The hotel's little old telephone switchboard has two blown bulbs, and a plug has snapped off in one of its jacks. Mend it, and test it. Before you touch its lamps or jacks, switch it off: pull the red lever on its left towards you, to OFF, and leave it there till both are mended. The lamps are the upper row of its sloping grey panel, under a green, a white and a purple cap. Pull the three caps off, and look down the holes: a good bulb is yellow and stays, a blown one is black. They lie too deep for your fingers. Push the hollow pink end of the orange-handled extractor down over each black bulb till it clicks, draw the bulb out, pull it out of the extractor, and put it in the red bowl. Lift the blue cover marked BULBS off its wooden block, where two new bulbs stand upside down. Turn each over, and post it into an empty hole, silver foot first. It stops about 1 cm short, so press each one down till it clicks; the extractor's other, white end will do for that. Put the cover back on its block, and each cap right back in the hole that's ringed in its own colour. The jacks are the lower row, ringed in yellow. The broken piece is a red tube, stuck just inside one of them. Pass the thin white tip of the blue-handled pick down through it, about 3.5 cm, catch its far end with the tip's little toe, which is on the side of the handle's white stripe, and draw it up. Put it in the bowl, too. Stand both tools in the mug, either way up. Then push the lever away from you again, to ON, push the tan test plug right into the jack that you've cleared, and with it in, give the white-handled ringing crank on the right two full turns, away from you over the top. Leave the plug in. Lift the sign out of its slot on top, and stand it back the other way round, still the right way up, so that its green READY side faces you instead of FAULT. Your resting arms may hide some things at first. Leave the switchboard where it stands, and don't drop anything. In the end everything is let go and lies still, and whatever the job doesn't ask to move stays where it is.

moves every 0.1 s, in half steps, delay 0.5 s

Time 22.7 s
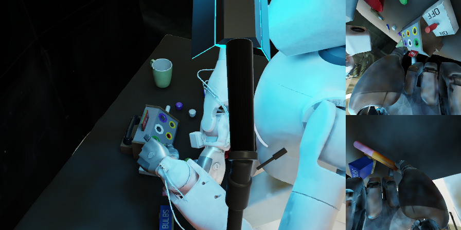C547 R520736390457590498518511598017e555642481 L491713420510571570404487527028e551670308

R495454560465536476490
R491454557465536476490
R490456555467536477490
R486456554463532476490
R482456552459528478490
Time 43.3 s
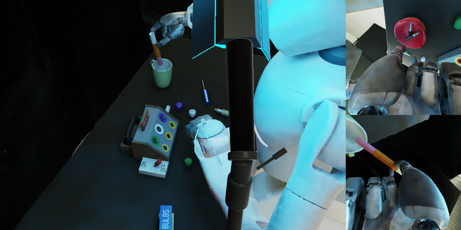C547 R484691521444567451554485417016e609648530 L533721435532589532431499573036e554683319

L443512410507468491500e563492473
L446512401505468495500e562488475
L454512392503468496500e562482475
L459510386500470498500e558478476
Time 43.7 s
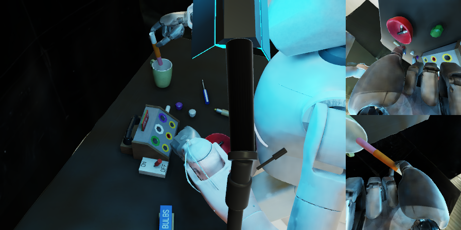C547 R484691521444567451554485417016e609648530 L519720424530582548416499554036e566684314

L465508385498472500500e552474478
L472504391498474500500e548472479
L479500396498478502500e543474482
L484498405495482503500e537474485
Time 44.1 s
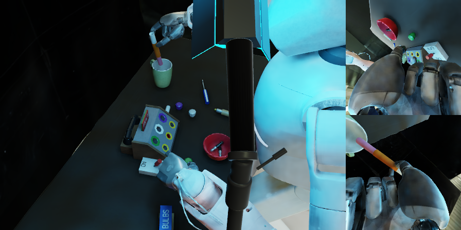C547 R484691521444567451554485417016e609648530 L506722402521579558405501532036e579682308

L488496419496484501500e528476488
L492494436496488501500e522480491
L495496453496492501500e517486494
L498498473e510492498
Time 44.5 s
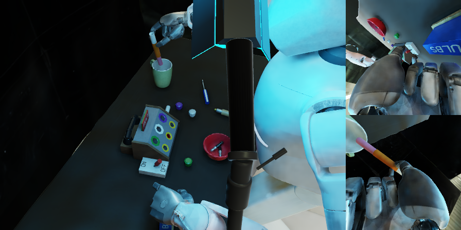C547 R484691521444567451554485417016e609648530 L499722378508580559401501513036e589676304

L499500492e504496499
hold
hold
hold
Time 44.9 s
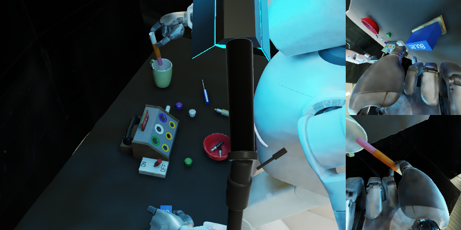C547 R484691521444567451554485417016e609648530 L497721363502582557400500503036e595672302

hold
R501522506 L500512500500498502516
R500542510504498503490 L500524500500498502516
R505554509 L500536500500500500508
R511558508 L498544502
R511558508 L498536502
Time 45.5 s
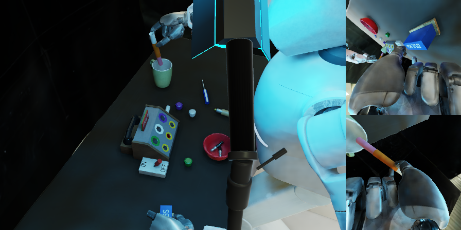C547 R484691521444567451554485417016e609649530 L496721362501582557400500503036e595672302

R511558508 L498528500
R509550505 L500516500500500500467
R508542503 L500502500500500500467
R506532503 L500500500500500500490
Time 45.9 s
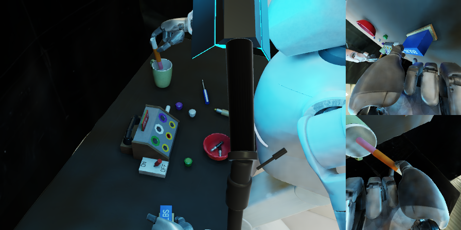C547 R485702523443567452555487417016e609652530 L496729362501582557400499502051e595673302

R504524503 L500500500500500500492
R502512500498500500517 L500484500500500500492
R500504498498500500517 L500470500500500500492
R500502498500500500510 L500458500
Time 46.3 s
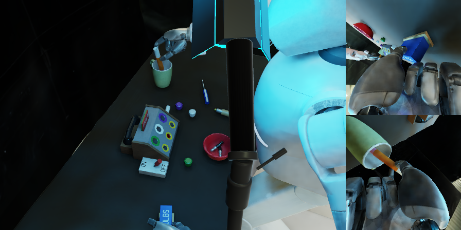C547 R487713525443567452555487417016e609655529 L496733362501582557400499502031e593674303

L500450500
R508490503500500500507 L502446500
R513478510500500500507 L502446500
R516466515500500500505 L500472498
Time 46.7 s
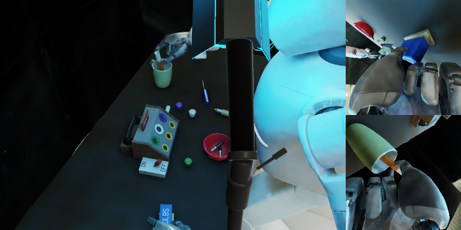C547 R488716525443567452555487417027e608656528 L496729362500582557400499502031e594674303

R518460515 L500494498
R520456517
R520454517
R511474510
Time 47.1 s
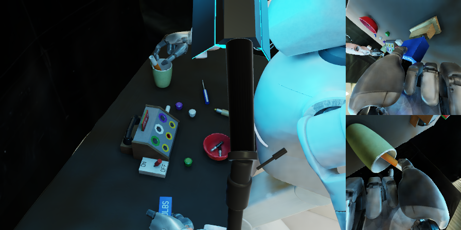C547 R489713526443567452555487417034e610655529 L496717363501582557400499502031e596671301

R504494503
hold
hold
hold
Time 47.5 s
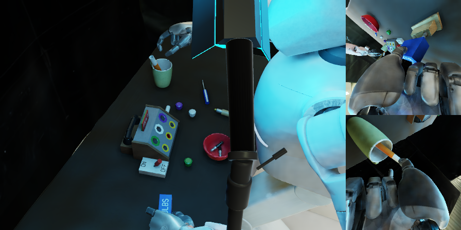C547 R493704530443567452555487417035e615651531 L496717362500582557400499502031e596671301

hold
R500496458487494504500 L472514524505494509490
R502492417476488511500 L444528546508490515490
R504490410474486514500 L435528545506492513490
R503490411474488514500 L433528538504492511490
R502490409474488512500 L432530520497500495490
R502490407474486512500 L435532502489510480490
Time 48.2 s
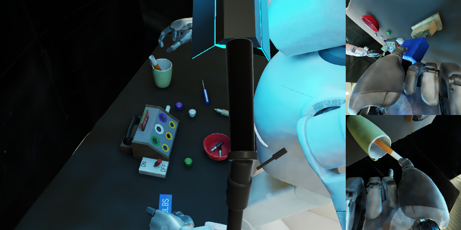C547 R494702526443564448556484419035e617650531 L494718364497581558400497500031e594673302

R504490408474488512500 L458532498493508491490
R504490410472488512500 L482534499
R502490409472486514496 L496532499
R502490407474486514500 L498518500
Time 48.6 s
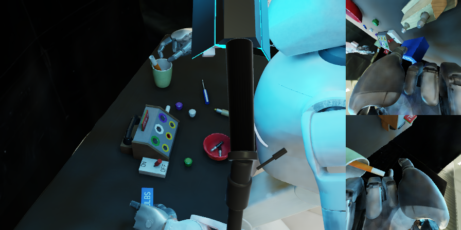C547 R494700506444546431566475429035e617653530 L480726372493580559400494496031e583680307

R502490405474488512500 L500508500500500500525
R502490407474488512500 L500502500500500500525
R504490408472486514500 L500500500500500500515
R504490408472488514500
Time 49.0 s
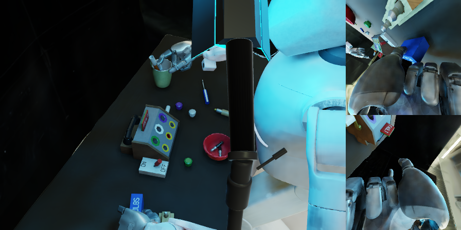C547 R495698485448524418576468443035e614658528 L474733372498582557400498500031e574682309

R502490407474488512500 L502472498
R502490407474486512500 L504446499
R504490406472486514500 L533456481504498501491
R502488405472488514500 L562470467510496500491
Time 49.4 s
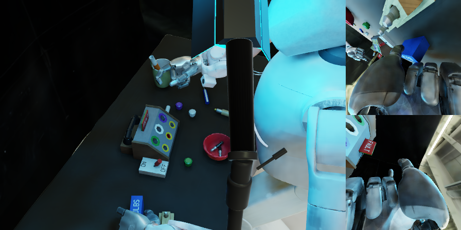C547 R495695464455501411584466458033e609666524 L474734372498582557400498500050e574682309

R502488407474488512500 L581484458512494498484
R504488408474486512500 L592490453514494498488
R500486421480490509496 L566514466510496500493
R494482434487494506500e484534447 L535534481504496499500
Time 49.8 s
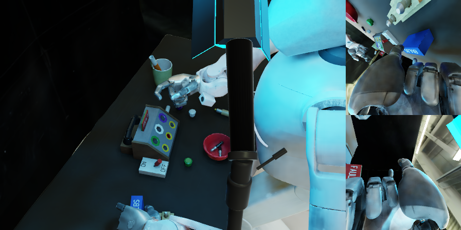C547 R496693444465478409591468473033e602676516 L477726370497581559400498499048e579679306

R495488465495498503500e497522469 L515520492
R502498490 L502504498
R500500500
hold
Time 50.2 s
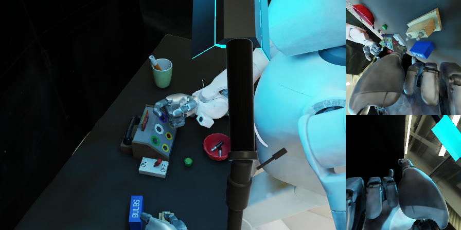C547 R496690425476459412595472487031e596685505 L494724361496575566400499495029e594675303

hold
L498516500
L498532500
L498530500
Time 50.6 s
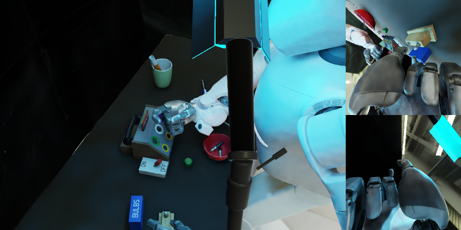C547 R496689420477457413596473488029e594688500 L496726361496575566400499494028e597675304

L500526500
L500514502500502500473
L500502502500502500473
hold
hold
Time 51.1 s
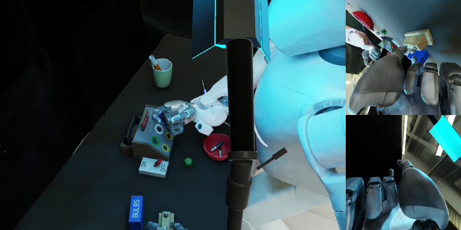C547 R496689420477457413596473488029e594688500 L495732360496575566400499494028e596676305

hold
hold
hold
L500484500
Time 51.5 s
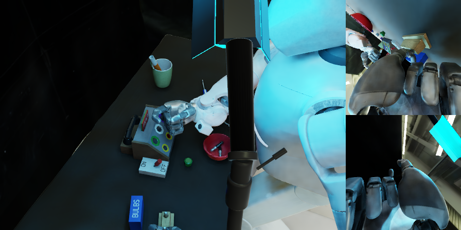C547 R496689420477457413596473488029e594688500 L495733361496575566400499495006e596676305

L500468500
L500454498
L500444498
L500470500
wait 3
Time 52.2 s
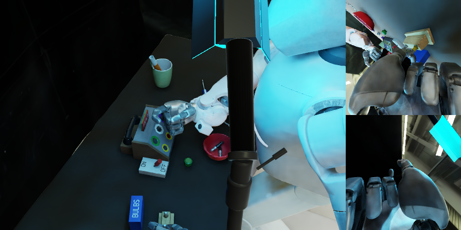C547 R496689420477457413596473488029e594688500 L495727361496575566400499495006e596675304

R497498495498504498500 L497480520525496494496
R491494491497508495500 L494460542548494487496
R490492486497508493500 L492454549553494486496
R492492487497508493500e509518481 L492454549555494484496
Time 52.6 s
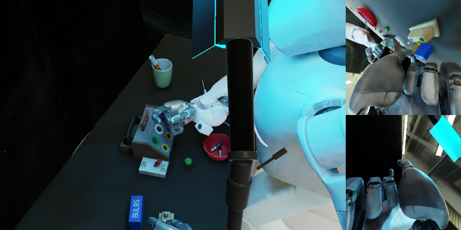C547 R496689420477457413596473488029e594688500 L495723361496575566400499495006e597675304

R492492489497508493500e512520477 L492454549555494484496
R492494487497510493500 L491454549553494486496
R495494491498506498500 L491456547553492486496
L493454547555492486496
L492454549555494484496
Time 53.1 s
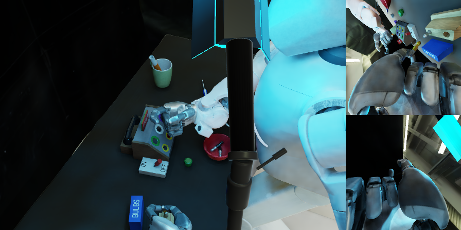C547 R493687418470457415594469483029e594690498 L494713370499543590401514493006e597681309

L492456549553494484496
Re509510491 L492454549553494486496
Re512510490 L491454549555494486496
L491454549555494484496
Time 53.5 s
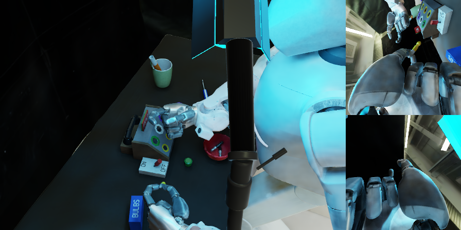C547 R492686416465456417592466479029e595692495 L492702380497503600404527496006e598689318

L492454549555492484496
L493454547555492486496
L491454547555494486496
L494472527530496490496
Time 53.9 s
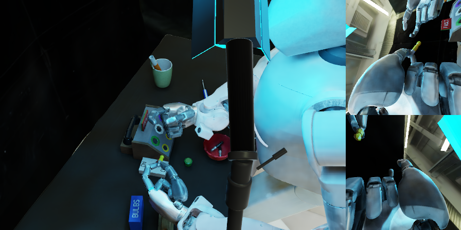C547 R492686416465456417592467479029e596693494 L490692391491462592408538506006e599697331

L499494506507498497496e495500491
Le493498481
hold
hold
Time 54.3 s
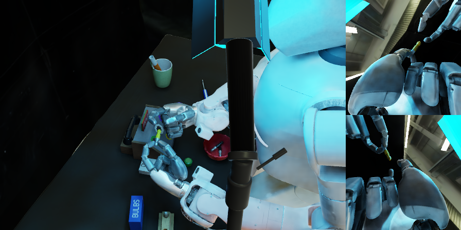C547 R492686416465456417592467479029e596693493 L488683401480430568412544520006e600702344

hold
R494494489505492497500
R487486476511484496500
R487482476506490499500
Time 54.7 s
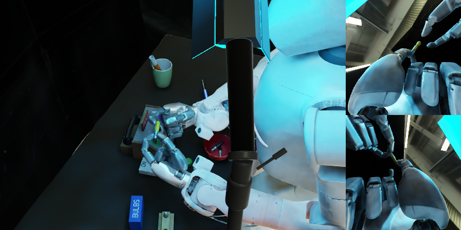C547 R492686416465456417592466479029e596693494 L488682402479428566413544520006e600702347

R491486478502496500500
R493490481
R493492483
R496496489500500500472
R498498498500500500472
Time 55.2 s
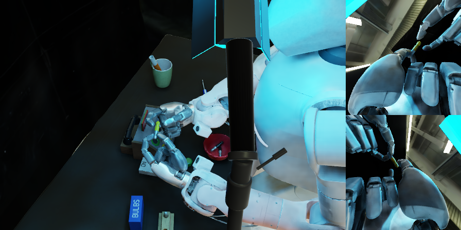C547 R490684412471461413593466484029e593691494 L488682402479428566413544520006e600702347

R500500500500500500494
R500500500500500500494
R500500500500500500494
hold
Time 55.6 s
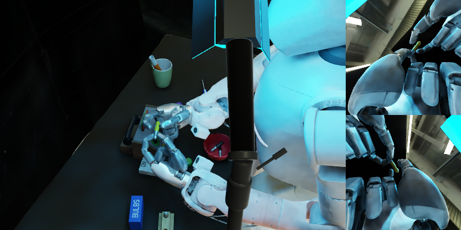C547 R489682409471461412593466485008e590691492 L488682402479428566413544520006e600702347

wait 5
L500500500500500500524
L500500500500500500524
L500500500500500500516
hold
hold
hold
hold
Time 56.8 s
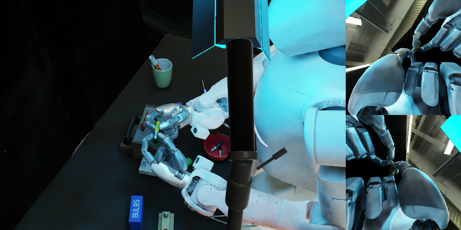C547 R489682409471461412593466485008e590691492 L488682402479428566413544520023e600702347

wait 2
L505520481
L512542461
R502516510523500512494 L512546461472504508500
R507534521547500523494 L509544465445508516500e484478419
R506538529553500526494 L507544465441508517500e482472416
R506538527551500526494 L507544467441506517500
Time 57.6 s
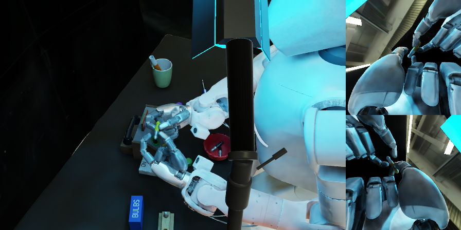C547 R489682409471461412593466485008e590690493 L489684400479428566413544520025e600701344

R506536527551500526494 L507542467441506517500
R508536528553498524494 L507542465441508515500
R508536528553500524494 L507542465441508515500
R506536527551500526494 L507542467441506517500
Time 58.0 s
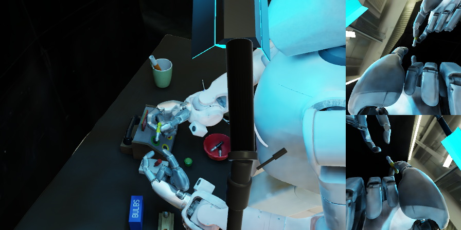C547 R490688412476483404596484479008e589686499 L491694392488451586409541510025e599697332

R506536525551498526494 L507542467441506517500
R506536525551498526494 L507544467439506515500
R506536527551500526494 L507544467439508517500
R506536527551500526494 L507542467441508517500
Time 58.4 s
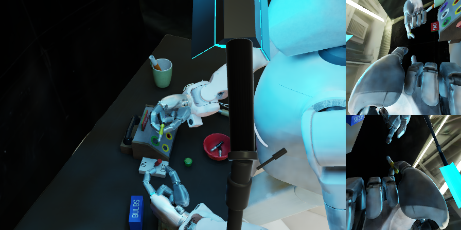C547 R492696418476518405597513478008e588678506 L493703385496494600405530498025e597690319

R508536526551500526494 L507542467441506515500
R508536526551500526494 L507542467441506515500
R504534525551498526494e488464512 L506544477460506512500
R503534523553498526494e487468508 L504548486479504507500
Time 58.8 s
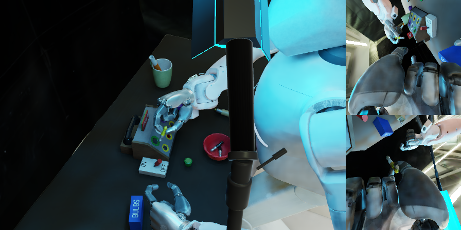C547 R494705424471549418592539490008e587671512 L494713379499540592401515493025e596681309

R491532517530500515494 L503528494491500503500
R482532509 L500506500
R490518502
R498504500
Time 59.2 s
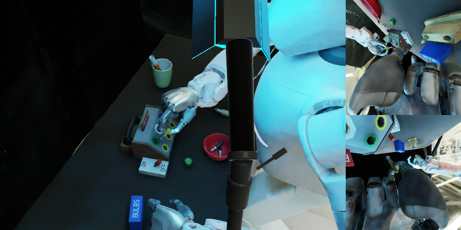C547 R495713429459571442582556511008e586665515 L496723373496572569400500494025e594675303

hold
hold
hold
R498504498 L500516500
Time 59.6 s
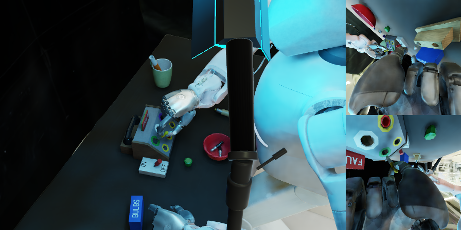C547 R493719432454575452578560518008e584663514 L496726372495574567400499494025e594674303

R497506495 L498534500
R488516498 L498532500
R479524503 L500524500
R479526503 L500512502500502500473
R479526503 L500502502500502500473
R488514502500500500516
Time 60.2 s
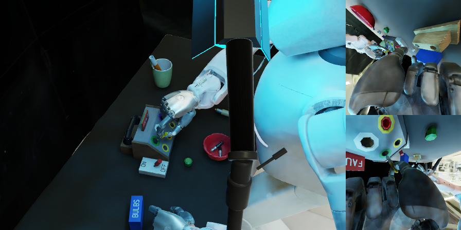C547 R493719431454575452578560518008e583664513 L496730372495574567400499494025e593675304

R498502500500500500516
R500500500500500500510
hold
hold
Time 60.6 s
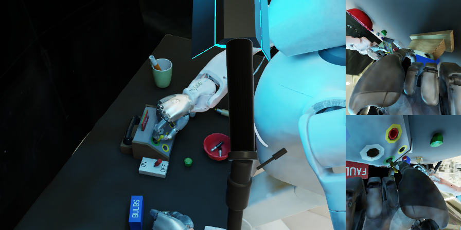C547 R488725432454575452578560518008e581666510 L496733372495574567400499494006e592677304

hold
hold
L500484500
L500468500
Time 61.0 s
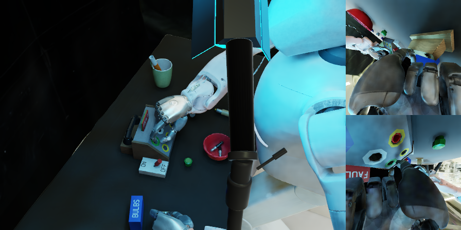C547 R488725432454575452578560518020e580667509 L496733372496574567400499495006e592677304

L500454500
L500444498
R510486498 L500468498
R521474495 L500494500
R525470498
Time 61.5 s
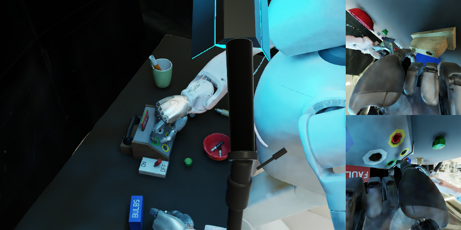C547 R488725432454575452578560518020e580667509 L496730372496574567400499495006e593675304

R525470498
R512484500
hold
hold
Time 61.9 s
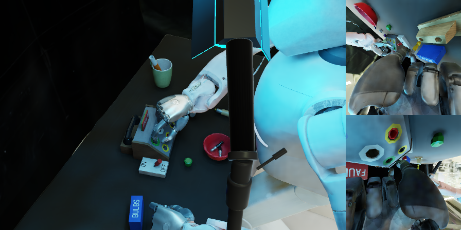C547 R490722431454575452578560518020e581666511 L496723372496575566400499495006e594673302

hold
R501486494477500490500 L498482514521496493496
R502470490452502481500 L494466529543494486496
R500468490449502478500 L491462531547496487496
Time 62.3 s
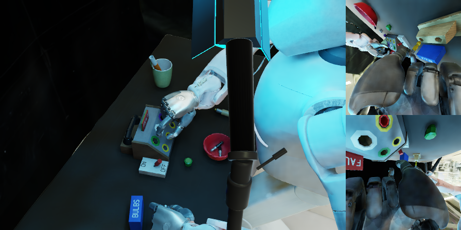C547 R493719431454575452578560518020e584664514 L496723372496575567400499495006e594674303

R500468488449502478500 L493460531547496487496
R500466486447502478500 L493460531549494485496
R500468488449500478500 L493460531549494485496
R502468488449500478500 L493460533547496487496
R502468486447502478500 L491460533547496487496
